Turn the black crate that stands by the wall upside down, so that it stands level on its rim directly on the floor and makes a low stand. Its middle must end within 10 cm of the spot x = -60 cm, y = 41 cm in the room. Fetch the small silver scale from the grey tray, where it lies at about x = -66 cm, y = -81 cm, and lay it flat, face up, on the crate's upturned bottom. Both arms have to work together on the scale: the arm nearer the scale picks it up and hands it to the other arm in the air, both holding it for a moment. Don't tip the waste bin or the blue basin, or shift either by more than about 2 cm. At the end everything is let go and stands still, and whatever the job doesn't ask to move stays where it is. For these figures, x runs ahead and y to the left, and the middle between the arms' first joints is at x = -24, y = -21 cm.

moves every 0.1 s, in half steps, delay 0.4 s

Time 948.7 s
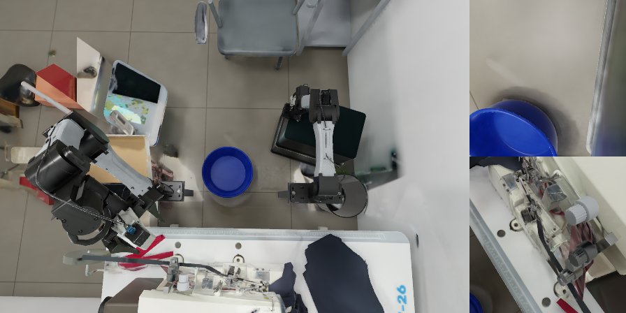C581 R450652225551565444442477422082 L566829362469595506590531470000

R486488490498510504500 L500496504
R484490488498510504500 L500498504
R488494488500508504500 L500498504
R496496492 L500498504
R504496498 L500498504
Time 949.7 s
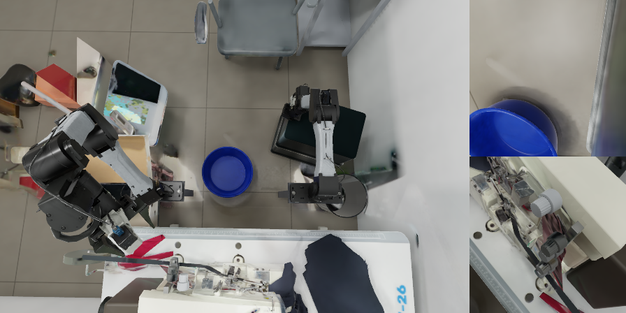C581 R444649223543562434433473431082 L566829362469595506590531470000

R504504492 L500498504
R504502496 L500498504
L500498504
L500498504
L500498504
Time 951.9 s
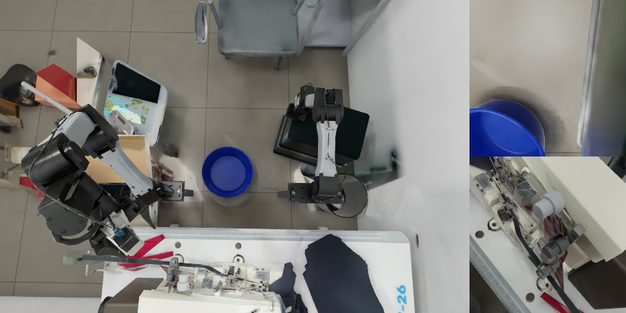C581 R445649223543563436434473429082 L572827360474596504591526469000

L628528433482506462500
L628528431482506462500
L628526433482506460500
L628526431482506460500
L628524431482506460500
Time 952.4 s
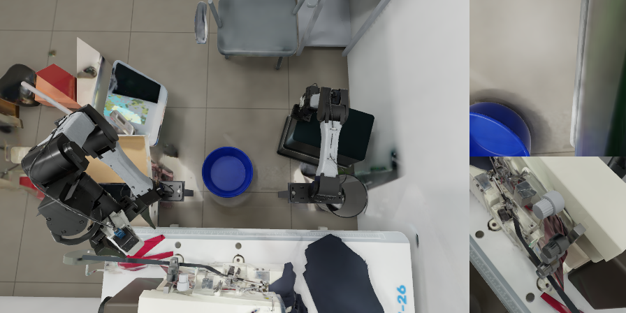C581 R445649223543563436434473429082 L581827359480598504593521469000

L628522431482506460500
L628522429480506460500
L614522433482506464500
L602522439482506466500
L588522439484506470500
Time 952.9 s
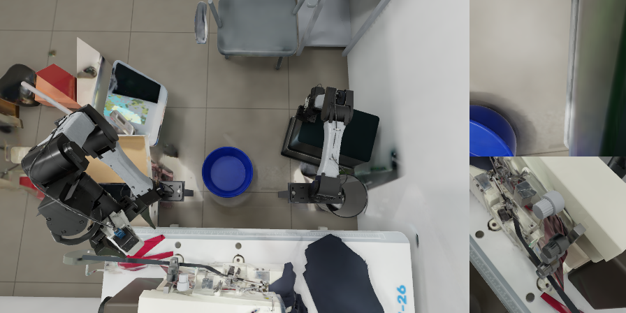C581 R445649223543563436434473429082 L588827357485599503594515468000

L580520443484506472500
L554516456488504482500
L530512470492500490500
L502508480496498496500
L476502490498496502500
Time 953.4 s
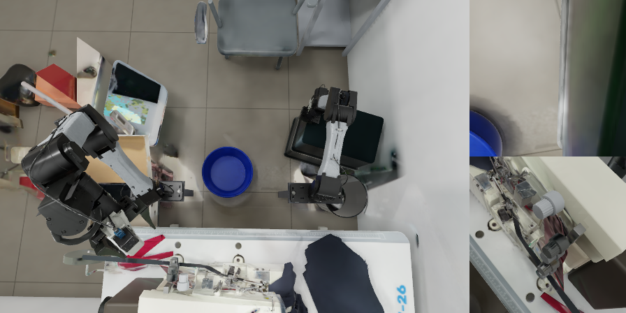C581 R445649223543563436434473429082 L593827356490600501594510468000

L474502490
L470480496
L466460500
L478426504
L492398514
L512384516506504500500
L522386510506504500500
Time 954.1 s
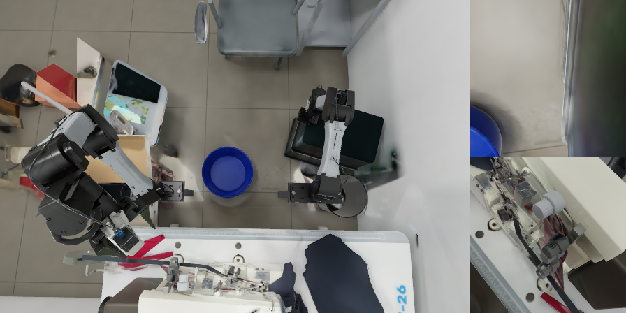C581 R445649223543563436434473429082 L591827354490600500595510470000

L528402498
L530416490
L530440488
L526456490
L516476492
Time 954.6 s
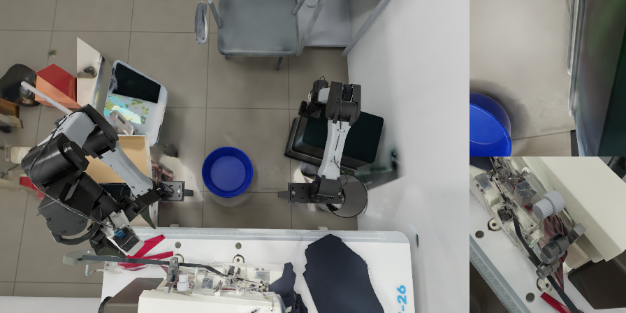C581 R445649223543563436434473429082 L588807356490600500595510471000

L512488490
L512492490
L512494492
L512492494
L512492494
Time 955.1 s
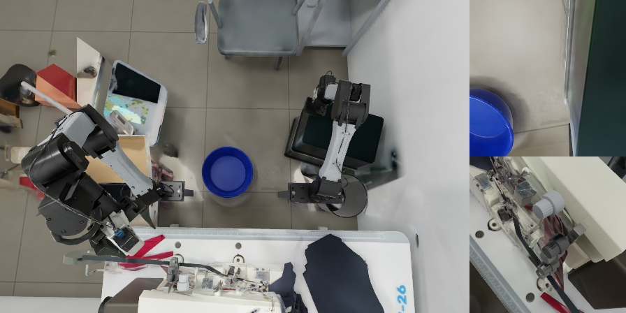C581 R445649223543563436434473429082 L590797356490600501595510470000

L510492496
L506494498
hold
hold
hold
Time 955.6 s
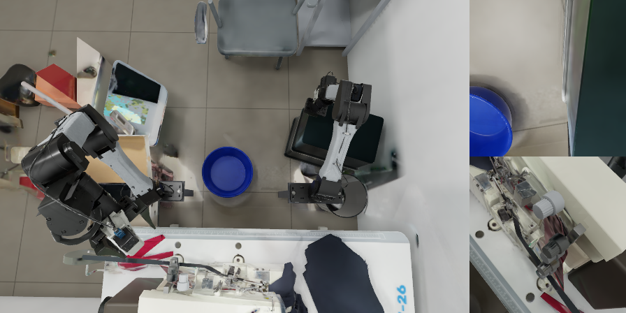C581 R445649223543563436434473429082 L591797355490600500595510470000

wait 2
R490500494500510498505 L514476510504502498540
R480500490502520494505 L526450518508504496540
R474500486504530492500 L538426528512506494540
R482502488504522494500 L530444526510504494540
R480502488504524492500 L530446520510502494538
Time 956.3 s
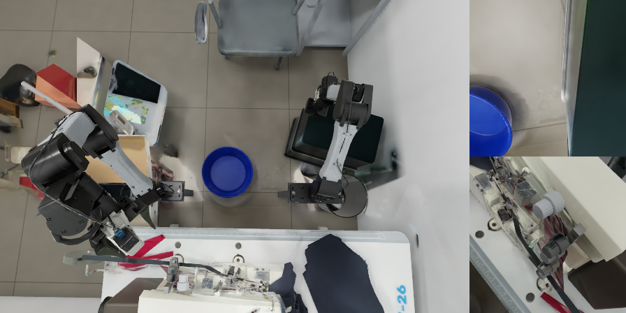C581 R445649223543563436434473429084 L592796354490599501595510470009

R474502486504528492500 L532448512506502492519
R468502484504534492500 L540436512508504492505
R480502488504522492500 L532450514508504492500
R480502490504524492500 L532446512510504490500
R478502490504526490500 L532446504506504490500
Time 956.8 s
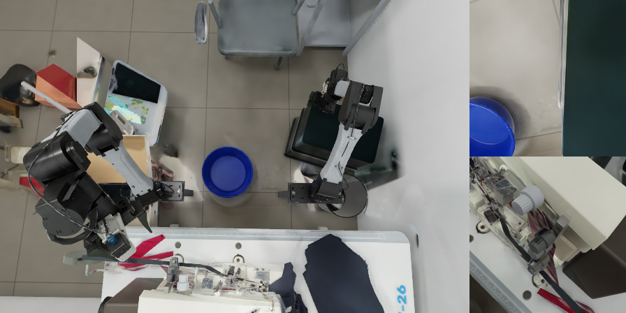C581 R440649221536563431424477439087 L597784358491599507594511468084

R474502490504530490500 L540434502508504490500
R478502490502524492500 L536450506508504490500
R474502490502526492500 L536446504508504490500
R470502490502530492500 L532446496506504490500
R468502490502532490500 L538434494506506488500
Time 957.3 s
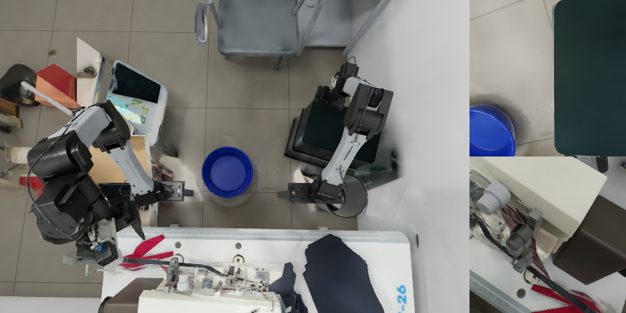C581 R436649219528563427415480451087 L601773360494599513594510466086

R480502494502522492500 L532450500506504490500
R478502492502524492500 L534446498508504490500
R472502492502528492500 L534446492506506490500
R464504490502534490500 L542432486506508488500
R472504490502528492500 L534448494506506490500
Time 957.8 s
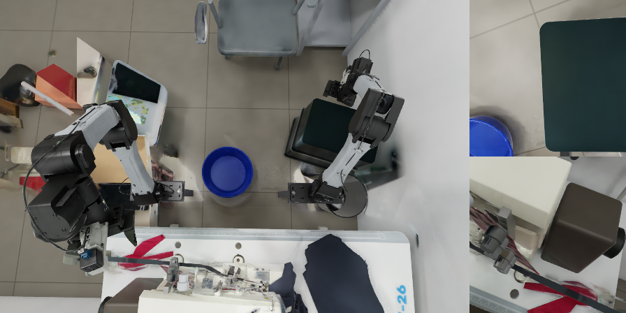C581 R430649218516563424406485468087 L609758361499598521593509464086

R474504490502524492500 L534448490506506488500
R470506488504528492500 L534450484504506490500
R466506486504532492500 L540438476506508488500
R480506486504520494500 L534452486506508490500
R470508484504526494500 L534452482504508490500
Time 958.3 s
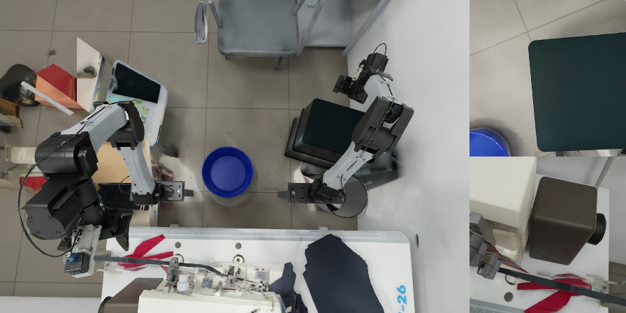C581 R424649217505563422402489485087 L614745361504596527592507461086

R462508482504530494500 L532452474502508492500
R454510480506536494500 L540440470504510490500
R468510480506524494500 L534452482506508490500
R466512480506524494500 L532452478506508490500
R460510484506528494500 L532454468504510492500
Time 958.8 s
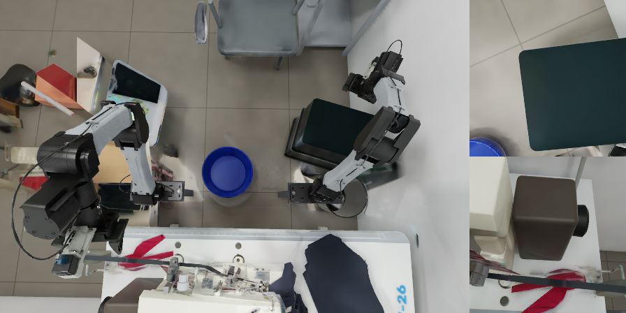C581 R420649217496563423400493500087 L620734357508595531590506457086

R454512484506532492500 L538444458504512490500
R466512484504524494500 L530458472502510492500
R466512484504524494500 L528460470502510492500
R458514488506528494500 L528460464502512492500
R446518488508534492500 L538444456504514490500
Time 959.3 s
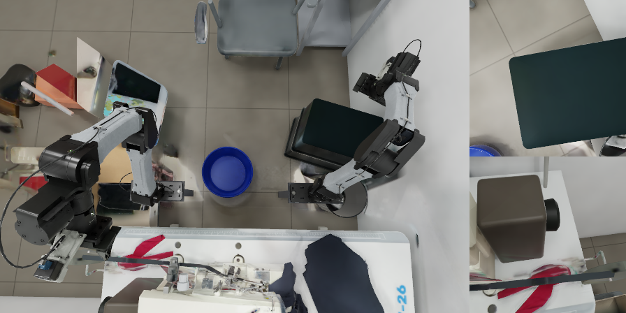C581 R412650216483565426402495519087 L626721351514593535588505452086

R456516488506526494500 L530456468504510492500
R456516490506524494500 L526460466502512492500
R452518494506526494500 L526460460500512494500
R444520494508530492500 L532446450502516492500
R460520490506520492500 L530454468504512490500
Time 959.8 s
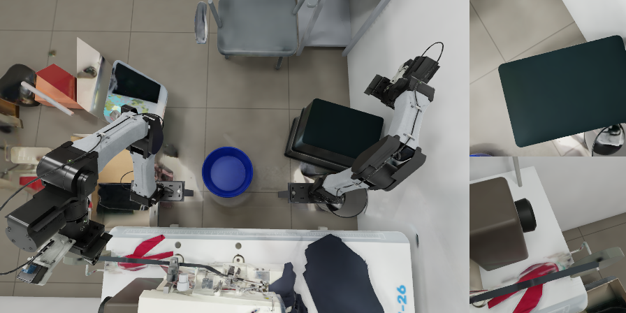C581 R406651216474566430406498533087 L630712344519591537585504447086

R458520492506522492500 L528452468506512490500
R452520498506526492500 L526452460504514492500
R442524502506532490500 L528442446504518492500
R454522498506522492500 L524452466506512490500
R454524502506522492500 L524450466506514490500
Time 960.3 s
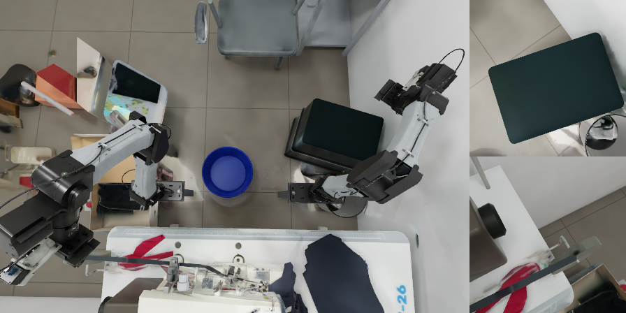C581 R397652217463569438414498550087 L634702334525589538580503440086

R448524508506526492500 L524452456504516492500
R438526512506532492500 L528444442504520492500
R452526504506522492500 L526450464506514490500
R452528510506522490500 L524448464506514488500
R444528518506528490500 L522452452504518490500
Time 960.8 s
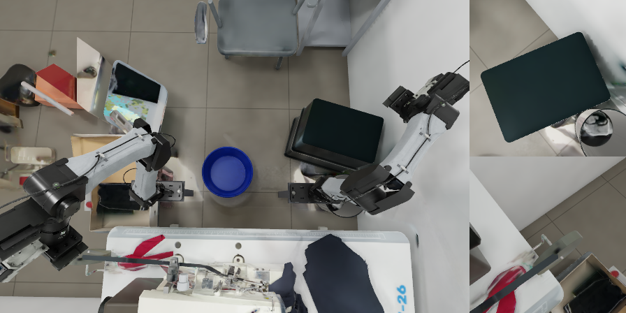C581 R389653218456571445422499562087 L636694325530588538575503434086

R436530524506532490500 L526446436504522490500
R452528514506522492500 L524454458504516490500
R452530520506522490500 L522454458504518490500
R446530528506526490500 L520458448502520492500
R436532536506532490500 L522452430502526490500
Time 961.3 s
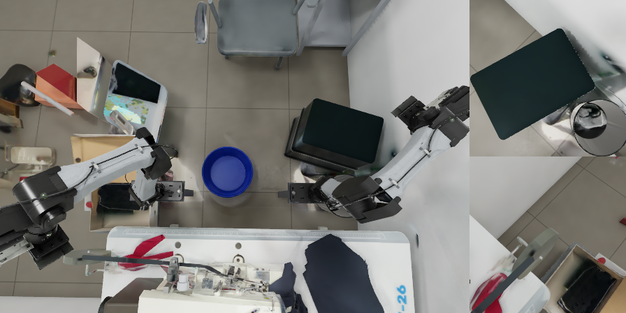C581 R379656222449574457436500576087 L638687312536586535567503425086

R454528522504522492500 L522456454504518490500
R452532528504522492500 L518458452504520490500
R444536538504528490500 L516462444502522492500
R438536548504532490500 L514460428502526492500
R454532534504522490500 L514462454502518492500
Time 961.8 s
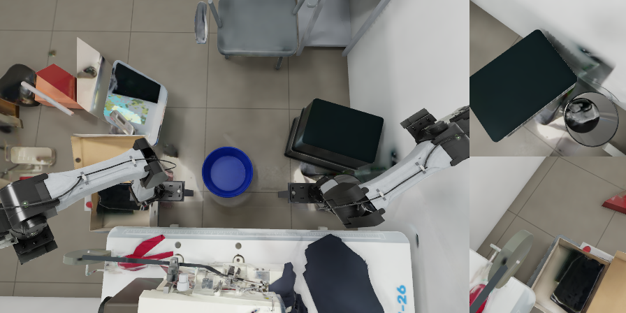C581 R369659227446578468449500586087 L640680299543585532556503417086

R454536538504522490500 L512462452502520492500
R448538550502528490500 L510466442500524492500
R440544560502532490500 L509464426500530492500
R440552564502532488500 L505460426500530490500
R444552566502530488500 L504460428500532490500
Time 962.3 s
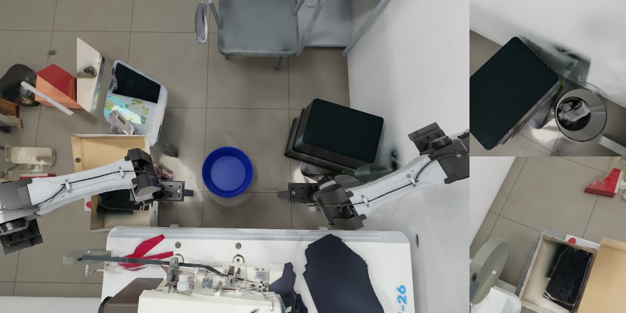C581 R360663234445580478464500593087 L640674287550583526543502410086

R446552568502530488500 L502466428500532492500
R462542548500522490500 L508472450500522494500
R466544552500520490500 L504474452498522496500
R464548560500524490500 L502474448498524496500
R456556572500528490500 L498472436498530494500
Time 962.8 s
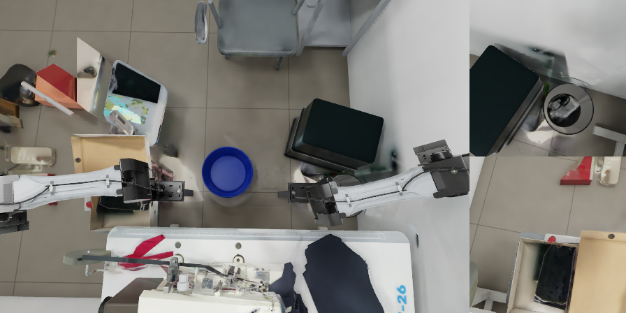C581 R349669247444582490484500599087 L638670272557581516524502403086

R470550552500520488500 L502474454498522494500
R474552554500520490500 L498476456498522494500
R472552564500522492500 L496478450498524496500
R467560578498526490500 L490476438498530496500
R478554556498520488500 L498476456498522496500
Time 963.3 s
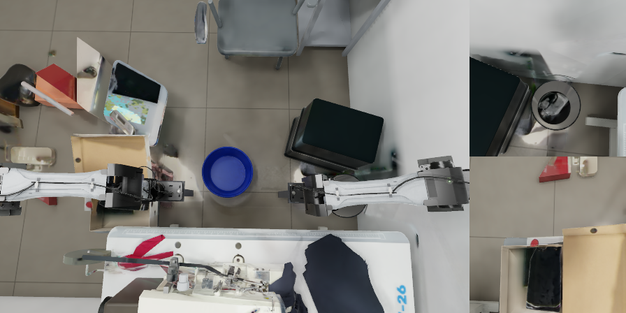C581 R342674258446584499499501600087 L636667261560580506507502400086

R482556556498518490500 L496478460498520496500
R480556562498520492500 L490480454498524496500
R477566578498524490500 L484478446498530496500
R486560556498516490500 L492478462498520496500
R490562556498516490500 L490480462498520496500
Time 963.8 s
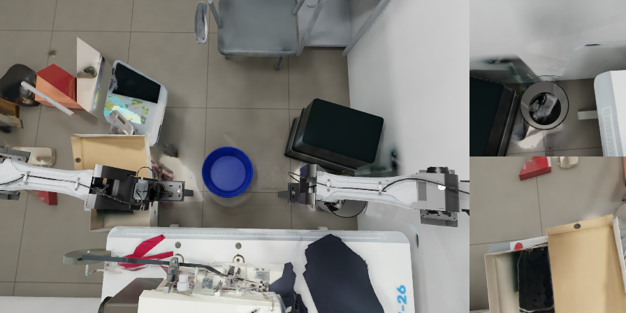C581 R337681268448585505511501599087 L632665252561579496491502400086

R490562562498518492500 L486482456498524498500
R487572576498522492500 L480480452498528498500
R494566554496516490500 L492480466498520498500
R500566554496516490500 L488482468498520498500
R498566562498518492500 L482482462498524498500
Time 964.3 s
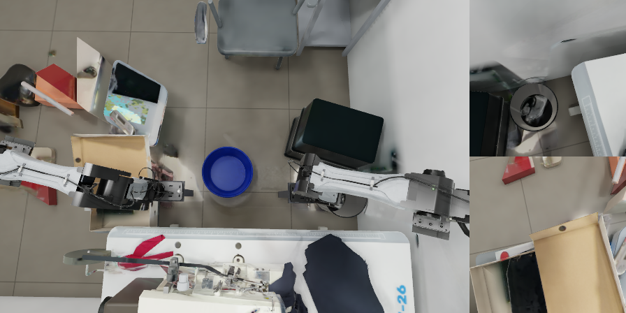C581 R332688280449585511523501597087 L627663243561578484473502404086

R497576574496520492500 L474482454498530498500
R504568554496516490500 L488484464498522498500
R508570552496516490500 L488486468498520498500
R506570558496516492500 L482486464498524500500
R508582572496520492500 L474486458498528500500
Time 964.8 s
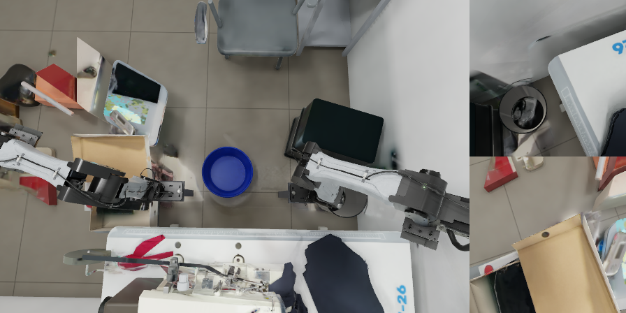C581 R329696292451586517534501594087 L620661236558577473456501410086

R514574552496516490500 L484484468498520498500
R516574548496514490500 L484486468498520500500
R516574554496516494500 L482488466500522500500
R518588568496518494500 L476488460500528500500
R522578548494514490500 L488490470500520500500
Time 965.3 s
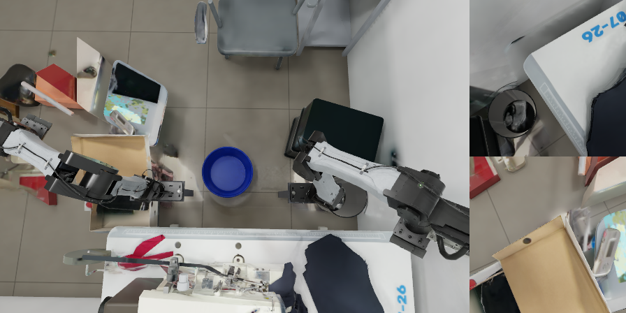C581 R328706304454587521543501590087 L615660230552577463441501419086

R524578542494514490500 L488490470500520500500
R522578546496514494500 L480492464500524500500
R528592558496516494500 L472494456502530502500
R530582540494514490500 L484494466502522502500
R530584534494512490500 L484494468502520502500
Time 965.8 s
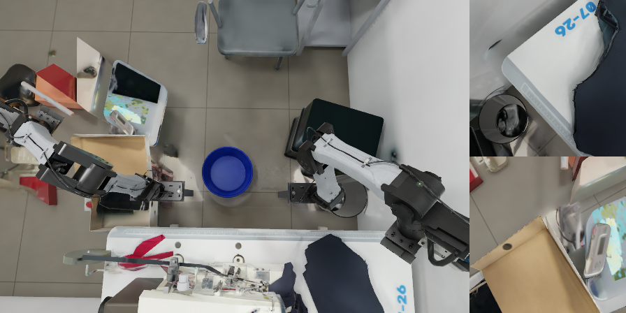C581 R329715313457587524550501586087 L610660225546577456430501429086

R528584538496512494500 L478496462502524502500
R534598550494516494500 L470496456504530502500
R538586534492514490500 L484496464504520502500
R536586528494512492500 L498496474502510502500
R532586528496512496500 L506494480
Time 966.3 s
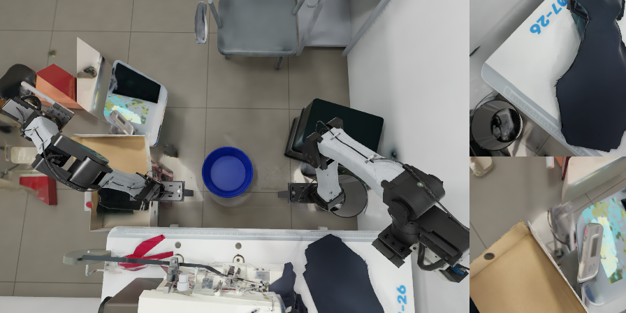C581 R330726323458586528557500583087 L603660220537577449418501442086

R540602536494514494500 L506494482
R544590522492512490500 L506494482
R544588516492510492500 L506494482
R540588518496510496500 L506496484
R546604522496512496500 L504496488
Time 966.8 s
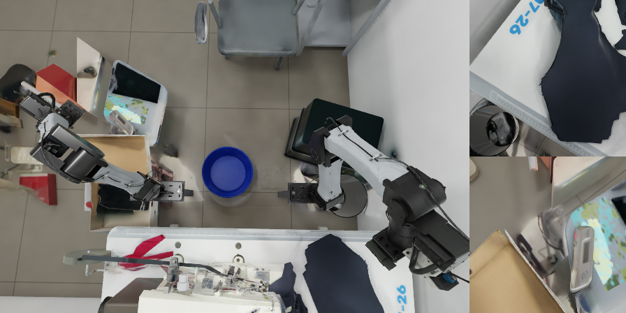C581 R333738331459585532562500578087 L600661218531578446413501451086

R546592510492510492500 L502496492
R550592504492510492500 L500494496
R548588508496510496500 L500496498
R556598508494512494500
R558590500490510492500
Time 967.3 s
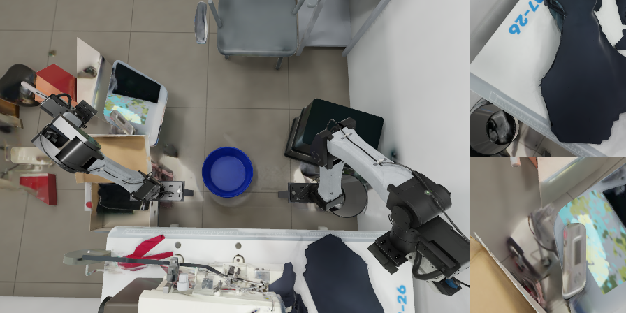C581 R337752337461585535567500574087 L601660216530579447413501451086

R552576496492510492500
R546562498496508496500
R546562494494508496500
R548562492492508494500
R544556490492508494500
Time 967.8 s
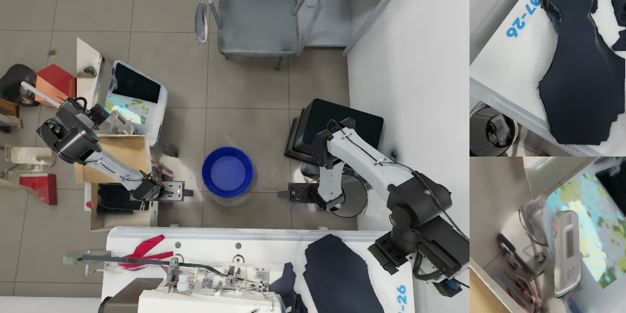C581 R343765339463585536570500571087 L601660215530579446412501453086

R538548490494506494500
R536546490494506494500
R538544492494506496500
R538544492494506496500
R540544492494506494500
